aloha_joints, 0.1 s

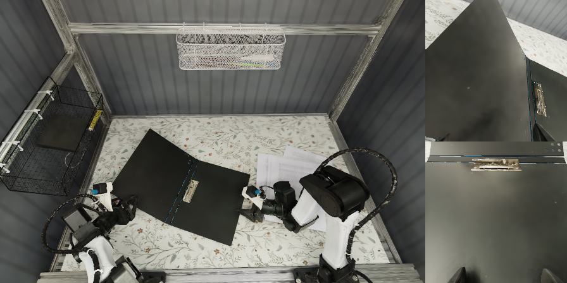R joints 24 115 21 63 -40 -22, 265 -60 14, 32 86 -40, 94 -35 0, 65. L joints 44 52 14 -7 57 13, 244 343 114, 85 -35 -39, -17 -89 41, 69. Camera -120 61 880, 63 -2 -78, -2 -100 0
[0.765, 0.901, 0.240, -0.123, 0.998, 0.231, 0.72, 0.427, 2.008, 0.358, 1.096, -0.695, -0.384, 0.68]

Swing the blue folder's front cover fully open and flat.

[0.821, 1.135, 0.249, -0.017, 1.164, 0.150, 0.77, 0.427, 2.018, 0.355, 1.026, -0.669, -0.393, 0.67]
